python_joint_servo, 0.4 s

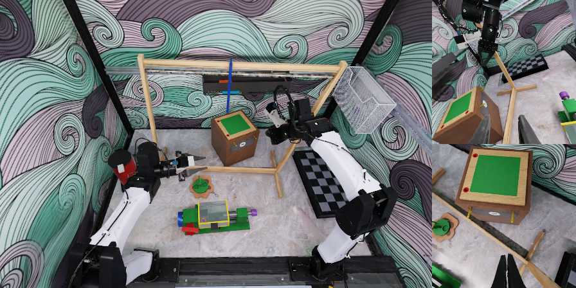R joints 14 98 101 -50 -13 -12, 436 -147 291, 59 39 -71, 53 -85 -2, 0. L joints -6 68 46 7 69 42, 279 112 306, 24 -97 -9, -87 -17 -47, 30. Camera -128 68 888, 65 0 -76, -1 -100 0
right.servo_j([0.246, 1.712, 1.765, -0.866, -0.226, -0.211])
right.gripper.move(0.000)
left.servo_j([-0.102, 1.189, 0.809, 0.119, 1.203, 0.738])
left.gripper.move(0.030)

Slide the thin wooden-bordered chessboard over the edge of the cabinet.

right.servo_j([0.258, 1.881, 1.865, -0.725, -0.161, -0.224])
left.servo_j([-0.103, 1.189, 0.809, 0.117, 1.203, 0.738])
left.gripper.move(0.029)
